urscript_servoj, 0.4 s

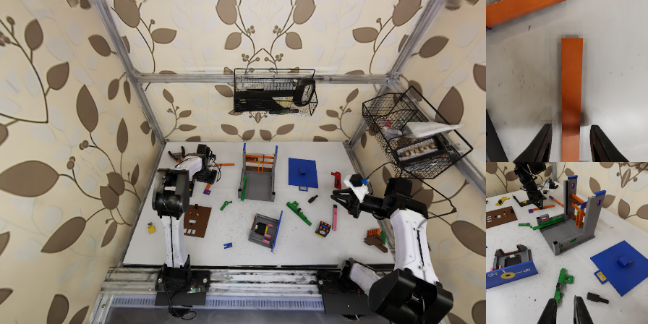R joints -26 61 53 -60 -63 -66, 246 -261 239, 55 72 -42, 79 -61 -1, 15. L joints -6 122 86 -40 2 10, 452 256 22, 24 -7 -97, -26 -96 0, 38. Camera -127 70 889, 63 1 -78, 1 -100 -1
servoj([-0.4596, 1.0697, 0.9260, -1.0545, -1.0961, -1.1458]) # right
rq_move(215) # right
servoj([-0.1051, 2.1252, 1.5082, -0.7009, 0.0407, 0.1738]) # left
rq_move(151) # left

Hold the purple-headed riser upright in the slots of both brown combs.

rq_move(214) # right
servoj([-0.1068, 2.1462, 1.5058, -0.6634, 0.0377, 0.1675]) # left
rq_move(148) # left
